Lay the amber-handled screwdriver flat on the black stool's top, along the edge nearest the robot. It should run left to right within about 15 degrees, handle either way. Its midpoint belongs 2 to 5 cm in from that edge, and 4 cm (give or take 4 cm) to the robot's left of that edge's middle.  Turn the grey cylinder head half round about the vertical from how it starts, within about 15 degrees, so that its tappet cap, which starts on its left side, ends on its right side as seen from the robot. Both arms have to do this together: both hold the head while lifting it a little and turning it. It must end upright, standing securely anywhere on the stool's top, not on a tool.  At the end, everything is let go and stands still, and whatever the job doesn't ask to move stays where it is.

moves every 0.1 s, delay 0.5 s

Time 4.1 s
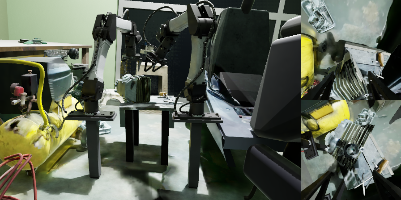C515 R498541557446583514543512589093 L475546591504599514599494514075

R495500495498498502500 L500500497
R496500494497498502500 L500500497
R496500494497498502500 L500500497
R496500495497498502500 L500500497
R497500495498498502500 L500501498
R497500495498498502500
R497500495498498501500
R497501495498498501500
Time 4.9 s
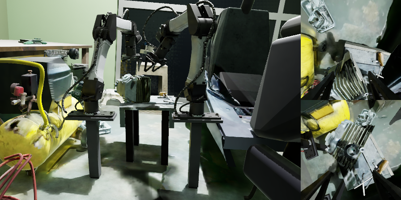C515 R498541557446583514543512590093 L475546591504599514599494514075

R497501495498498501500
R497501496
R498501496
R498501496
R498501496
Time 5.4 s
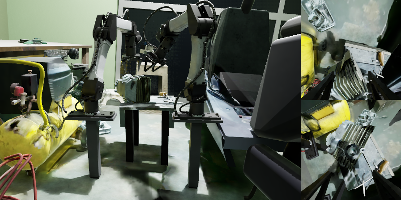C515 R498541557445583514542513590093 L475546590504599512599495515075

R497501496
R497501496
R498501496
R498501496
R498501496
R498501496
R498510496 L500506500
R498519496 L499513499
R498528496 L498521498500499500500
R497529499 L497526498
R496519503 L499516501
R496514505503499502500 L499509504504499499500
R496512506503499502500 L499507504504499498500
R497510504 L498505501503499499500
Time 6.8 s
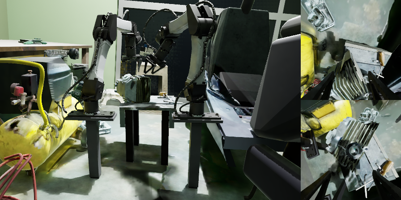C515 R497545555445583511541515590093 L474548590503599511599495515075

R496510504 L498505499503499499500
R494509505 L500505499504499499500
R493509505 L499505498503499499500
R493508505 L499501498504499499500
R493506505 L500497498505500498500
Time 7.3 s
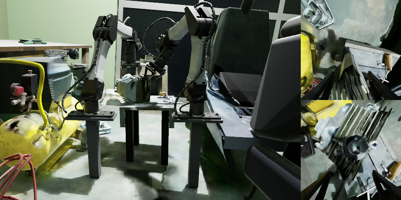C515 R497554554445583510540516590093 L474557589502600509599496516075

R494504505 L500496497504500499500
R495504504 L500495497504500499500
R496505504 L500494498504500499500
R496505503 L500495497504500499500
R497505503 L499494497504500499500
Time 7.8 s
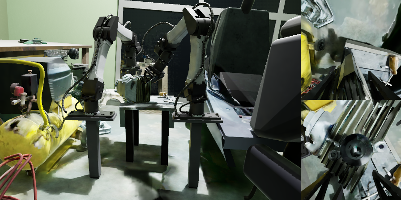C515 R496558555445583510539515591093 L474562588502600508599497517075

R498503502 L499492498504500499500
R500502503 L499491499504500498500
R500501502 L499490499504500498500
R501501502 L499491498503500499500
R501502502 L498491498503500499500
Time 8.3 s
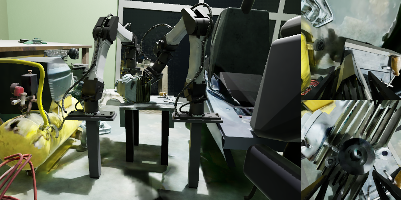C515 R494559555444582510538515591093 L474563588502600508599497517075

R501501502 L498491498503500499500
R501501502 L498491498503500499500
R501502502 L498491498503500499500
R501501502 L498491498503500499500
R501502502 L499492499
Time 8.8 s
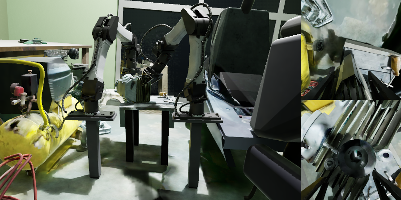C515 R493560556444582510538515591093 L474564588503600509599496516075

R501502502 L499495500
R501502502
R501502502 L499502500
R501501502 L499502500
R501501501 L499502500
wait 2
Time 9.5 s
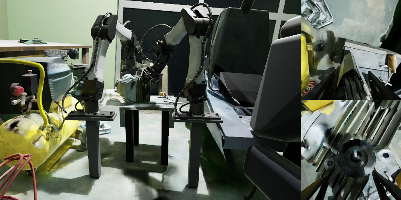C515 R493560556444582510538514591093 L474561587504599512599495516075

R501501501500501500460 L500501500500500500460
R501502501500501500460 L500502500500500500460
R502501504502502499460 L500502500500500500460
R502502505502502498460 L497502498499502502460
R503502505502502498460 L498502497499504502460
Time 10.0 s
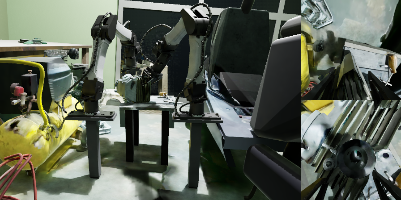C515 R493560556444582510539515591093 L474561587504599512599495516075

R503502506502502498460 L498502497499504502460
R503502506502502498490 L498501497499504501460
R503501506502502498490 L498501497499504501490
R500498505503503499490 L497495496500505502490
R497494504504504500490 L495489496501506503490
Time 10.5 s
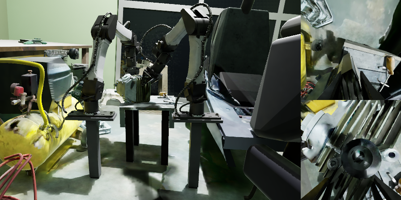C515 R492560554443582508537517591073 L475561588504599513598493520041

R490477501508507503490 L490468494504509506490
R483461498511510505490 L486446493508512508490
R484457496510512506490 L489442492508514508490
R486454495508514508490 L494441492508516508490
R488457493505520511490 L503447494509522506463
R489460492505525513490 L512450496511527505463
R489464492505528512490 L516455494511530504463
R487465493506529513490 L515457493510531504490
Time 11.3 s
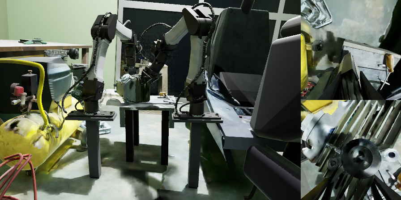C515 R491558552447583514542511590073 L475559586504599512598494517039

R485465496506530513490 L515458492510532503490
R484463498507532515490 L515458493510533502490
R483464504509534515460 L516460492511532501465
R483464505509534515460 L518461490510534501465
R484464505509535516460 L519461487510535500465
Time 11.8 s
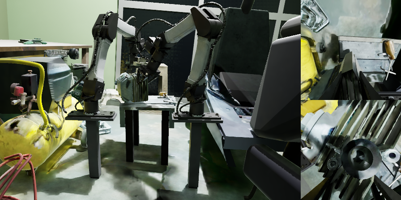C515 R489556544454585526560508580072 L480556581503600509600498495038

R483463506510535515460 L519462485509535499490
R482463508510535515490 L518462484509536499490
R482462509511535514490 L517462483508537498490
R484464511512535514490 L516464482508536498490
R485465513512534514490 L516466482508536497490
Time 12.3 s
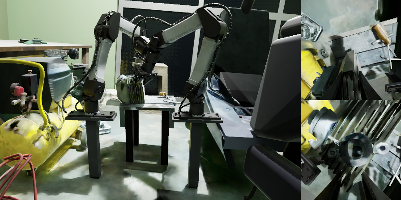C515 R486556536465585540581506558045 L488555575503600507593500464036

R488469515513530514490 L512470485509531497490
R491471517513526513490 L508473489509528497490
R494475520514521512490 L505477495508522496490
R496479521513517511490 L502481499507519496490
R498483521512513510490 L501486502506515496490
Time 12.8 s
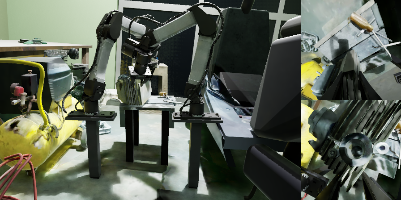C515 R482556531480584550596506529045 L497555568504600506577501436036

R500488521511511509490 L501491503505513497490
R504493520510508507490 L503496503503511497490
R508497518508506506490 L504501502501510497490
R507497518508506505490 L503501503501509497490
R509500517506505503490 L503503503499508498490
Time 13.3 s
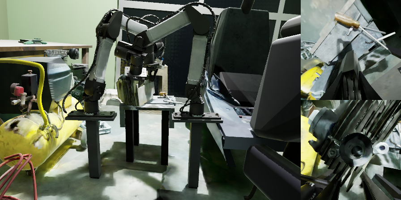C515 R480557529486583554599508513045 L500556563506600507566501425036

R510502515505504501490 L503505502498508498490
R511503514504503500490 L503507500497507498490
R511504514504504499490 L503508500497508498490
R512505512503504498540 L505509499496508498540
R513506510502503498540 L506511499495508498540
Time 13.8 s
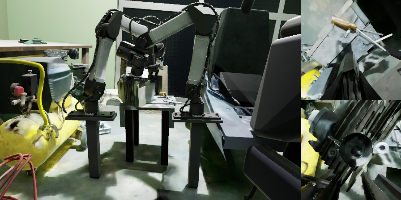C515 R481557529482582554598513512045 L502557563509599507566500425035

R514507508502503497540 L507512499494507498540
R509501503501500498512 L507514500495503499510
R504496503502500500507 L506513501495501499505
R504495504 L505510503497501499500
R503494505 L504508503
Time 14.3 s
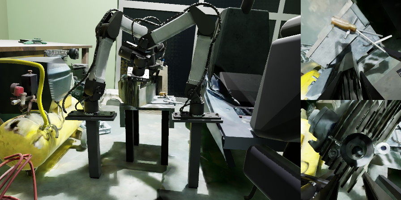C515 R482559529482582554598515511065 L502558563511599507565498424056

R503493505 L503508503
R503492505503500500500 L503508503
R503492505503500500500 L503508503
R503493505503500500500 L502508502
R503492505503501500500 L502508502
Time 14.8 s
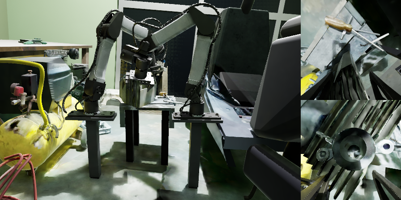C515 R485561529484583553599512510092 L504559562513599504562495422081

R503492505503501501500 L502508503
R503492505503501501500 L502508502
R503492505503501501500 L502508502
R503492505503501501500 L502508502
R503492505503501500500 L502508502
R503493505503501500500 L502508502
R503495505 L502508502
R503496504 L502508502
R503496504 L502507503
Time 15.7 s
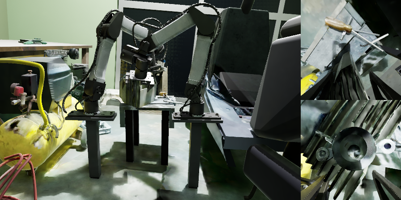C515 R485561529484584553599512511092 L504559562513599504562495422081

R503496504 L502504502
R503496504 L502500502
R503496504 L502497502
R503496504 L502497502
R503496504 L502497502
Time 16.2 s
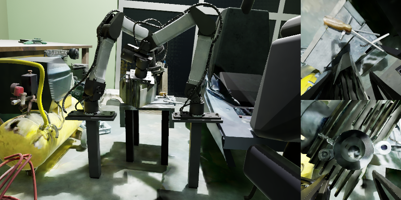C515 R485561530483583553599513510092 L504561562513599502562494422081

R503496504 L502497502
R502497503 L501498502
R502498502
hold
hold
hold
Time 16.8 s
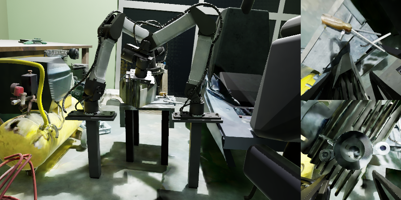C515 R485560530483583553599513510092 L504562562513599501562493422081

R502492494500500501500 L500489500
R503485488500500503500 L500479500
R508476483500497505500 L497468501500499501500
R512472479500495505500 L491464499499497502500
R521474481500489501500 L481469497498495503500
R528480483499484496500 L472476495497493504500
